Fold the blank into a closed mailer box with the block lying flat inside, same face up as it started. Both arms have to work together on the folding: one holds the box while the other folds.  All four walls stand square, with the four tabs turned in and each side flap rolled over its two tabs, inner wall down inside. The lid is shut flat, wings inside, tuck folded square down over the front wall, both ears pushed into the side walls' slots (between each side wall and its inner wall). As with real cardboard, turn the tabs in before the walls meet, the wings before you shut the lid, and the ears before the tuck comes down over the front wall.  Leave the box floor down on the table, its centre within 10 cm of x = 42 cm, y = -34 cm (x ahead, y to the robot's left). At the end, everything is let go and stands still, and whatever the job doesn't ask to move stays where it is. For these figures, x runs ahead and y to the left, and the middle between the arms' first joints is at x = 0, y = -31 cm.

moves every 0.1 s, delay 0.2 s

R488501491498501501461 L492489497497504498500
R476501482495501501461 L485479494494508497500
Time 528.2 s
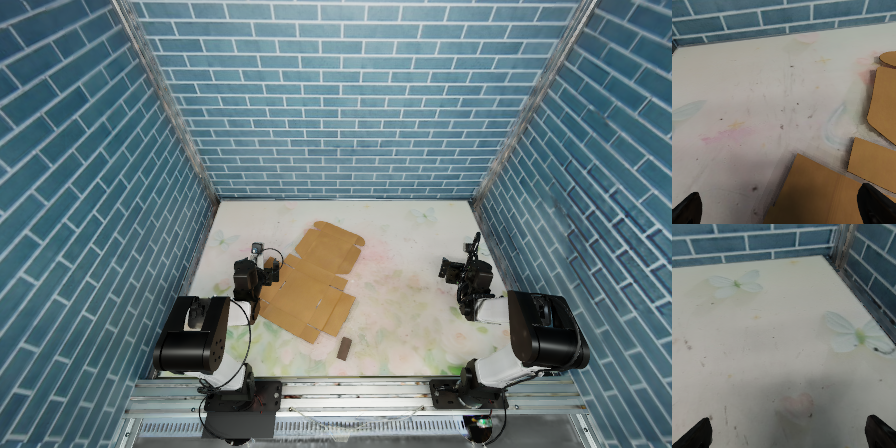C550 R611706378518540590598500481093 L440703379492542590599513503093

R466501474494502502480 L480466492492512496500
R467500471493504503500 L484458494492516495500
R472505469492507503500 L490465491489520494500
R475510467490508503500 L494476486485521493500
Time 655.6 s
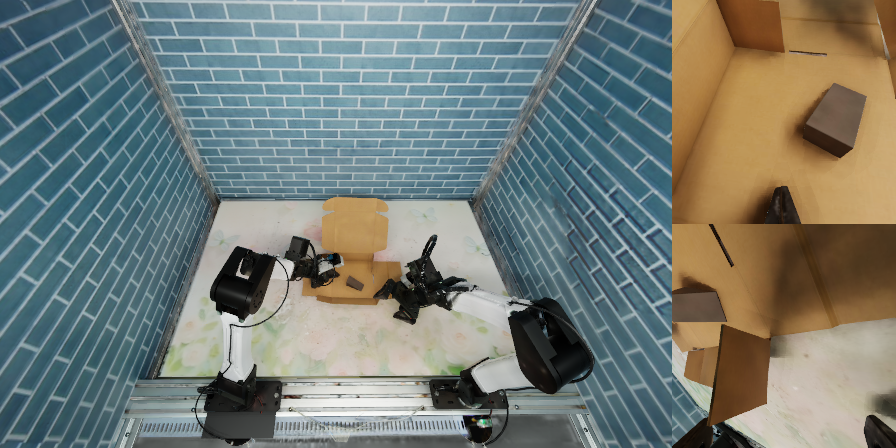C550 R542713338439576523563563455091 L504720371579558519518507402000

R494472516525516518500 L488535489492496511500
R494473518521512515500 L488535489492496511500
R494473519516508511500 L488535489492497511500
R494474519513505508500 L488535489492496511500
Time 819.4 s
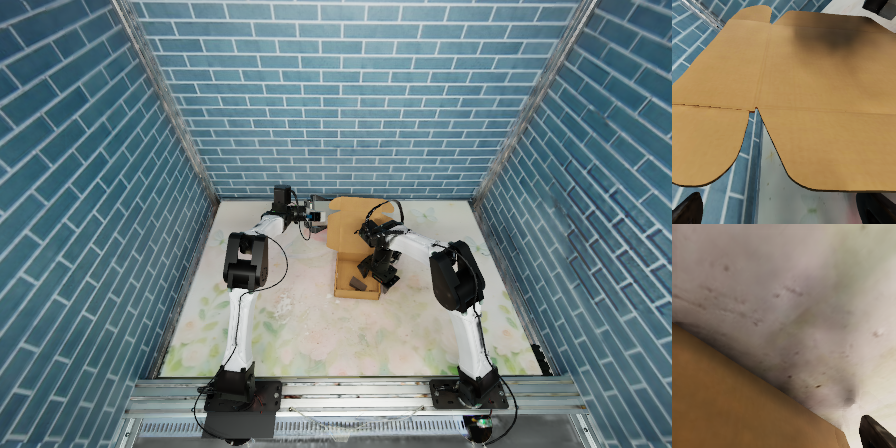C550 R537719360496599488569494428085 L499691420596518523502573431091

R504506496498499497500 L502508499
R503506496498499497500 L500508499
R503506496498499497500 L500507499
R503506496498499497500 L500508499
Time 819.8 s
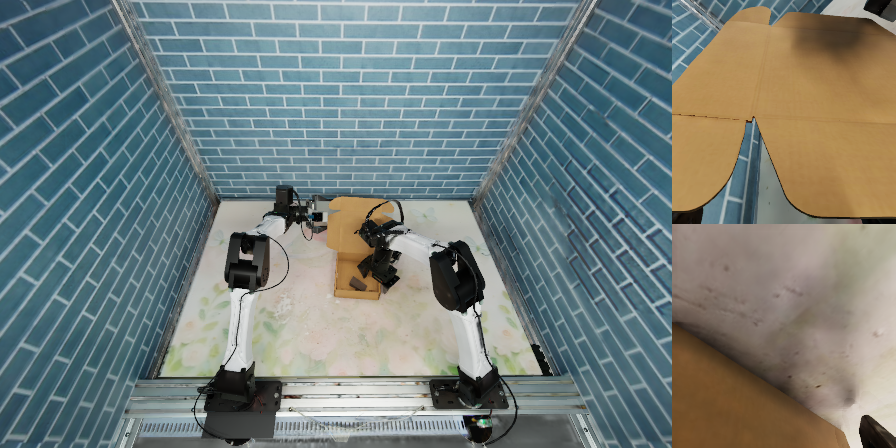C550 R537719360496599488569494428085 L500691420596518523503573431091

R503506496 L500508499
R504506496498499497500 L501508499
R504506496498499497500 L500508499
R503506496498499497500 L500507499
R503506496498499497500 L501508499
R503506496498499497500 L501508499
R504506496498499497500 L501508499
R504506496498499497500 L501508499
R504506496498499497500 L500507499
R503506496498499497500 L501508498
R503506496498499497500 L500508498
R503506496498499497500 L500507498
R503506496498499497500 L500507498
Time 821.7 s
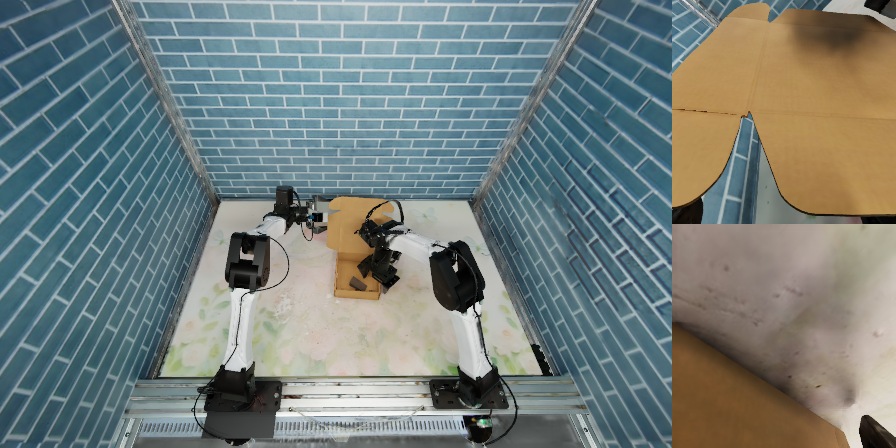C550 R537719360496599488569494428085 L500693420596518523503572431091

R503506496 L500498498
R503506496 L500498499
R504506496498499497500
R504506496498499497500 L500494495502501499500
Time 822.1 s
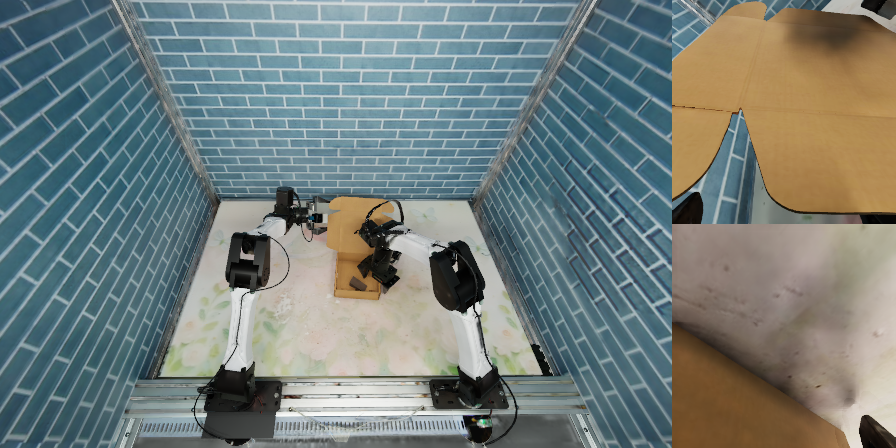C550 R537719360496599488569494428085 L500694420596518522502572430091

R503506496498499497500 L500490490505501499500
R503506496498499497500 L499486486507501499500
R503506496498499497500 L499474486510501499500
R504506496498499497500 L500456486513501498500
R503506496498499497500 L500444486516501498500
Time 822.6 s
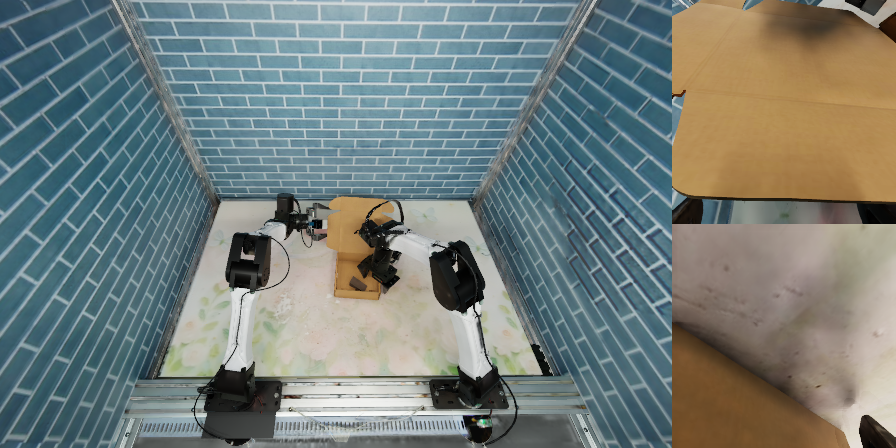C550 R537719360496599488569494428085 L500701416596519521502569427091

R503506496498499497500 L502442485515501498500
R504506496498499497500 L503448483512501498500
R504506496498499497500 L505457484509501499500
R503506496498499497500 L506464485507501499500
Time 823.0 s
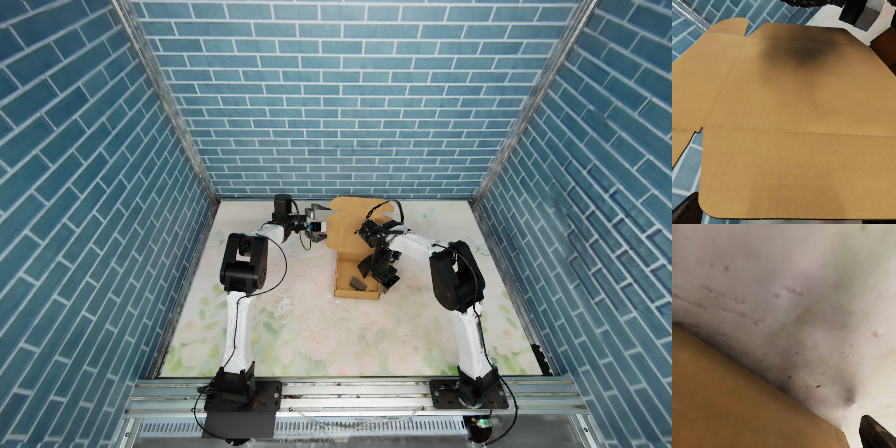C550 R537719360496599488569494428085 L499692411596517522503574433091

R503506496498499497500 L507467488506500499500
R503506496498499497500 L506468491506500499500
R503506496498499497500 L506469493507500499500
R504506496498499497500 L507468495507499500500
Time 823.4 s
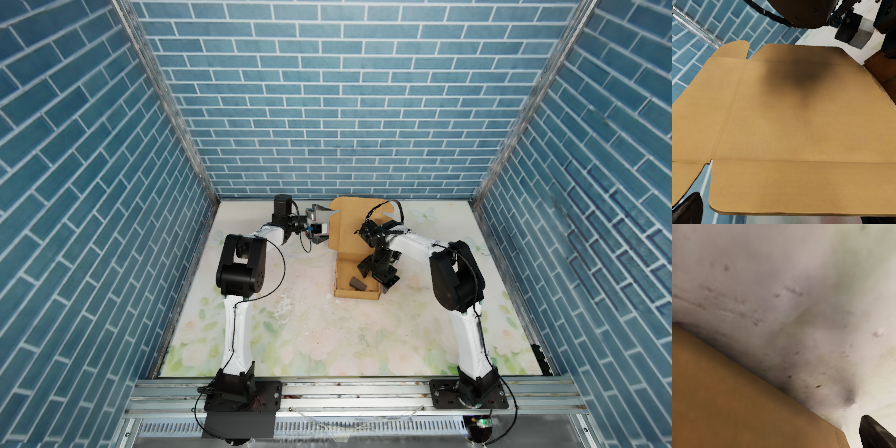C550 R537719360496599488569494428085 L501691407596516521502574433091

R504506496498499497500 L508468494507499500500
R503506496498499497500 L509468493507499500500
R503506496498499497500 L506469495507499499500
R503506496498499497500 L503471498506498499500
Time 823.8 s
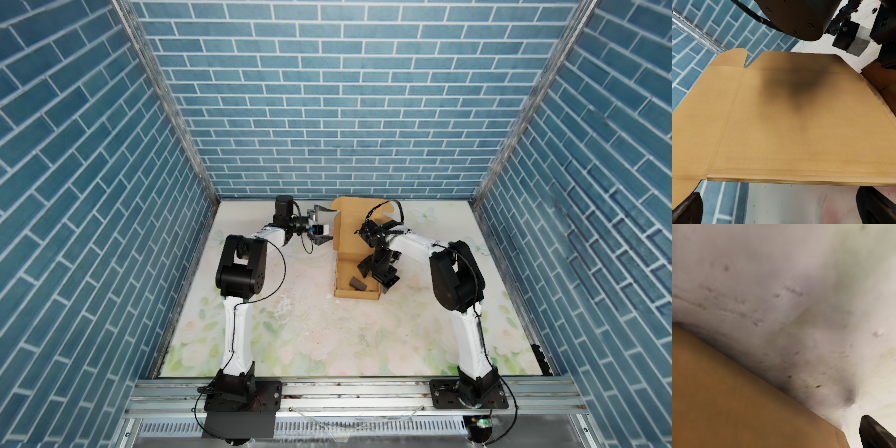C550 R537719360496599488569494428085 L503690405597516520501574433091

R503506496498499497500 L501473500506498500500
R503506496 L501473501506498500500
R504506496498499497500 L501473501506498500500
R504506496498499497500 L500473501506498500500
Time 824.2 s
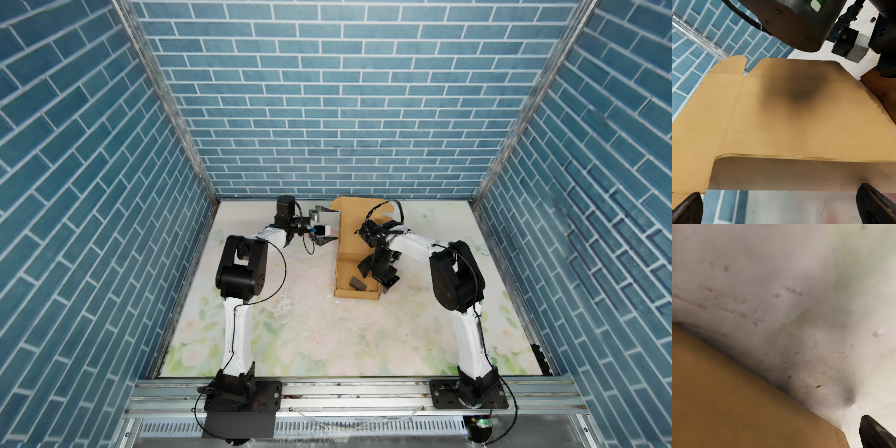C550 R537719360496599488569494428085 L503689405597516520502574433091

R503506496498499497500 L500473501506498500500
R503506496498499497500 L501473501506498500500
R503506496498499497500 L501473501506498500500
R503506496498499497500 L501473501506498500500
R503506496498499497500 L501473501506498500500
R503506496 L500473501506498500500
R503506496498499497500 L500475500506498500500
R504506496498499497500 L500481500505499500500
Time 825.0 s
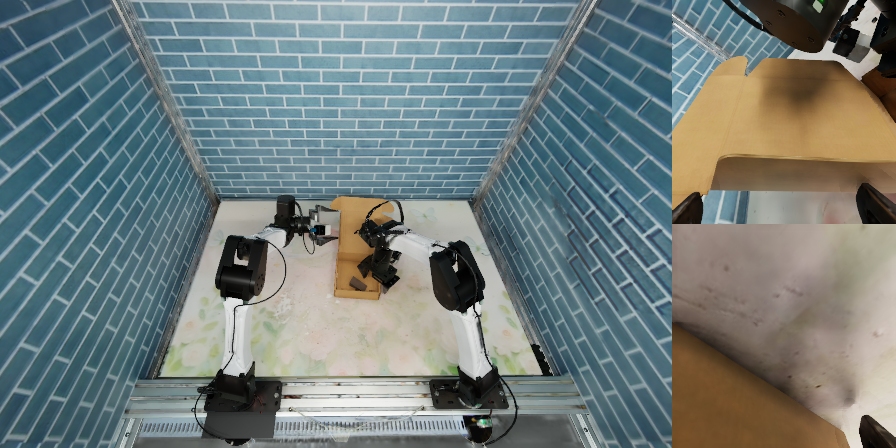C550 R537719360496599488569494428085 L504688405596516521502575434091

R504506496498499497500 L499489501503499500500
R504506496498499497500 L499495501
R503506496498499497500 L499496501
R503506496498499497500 L500496501
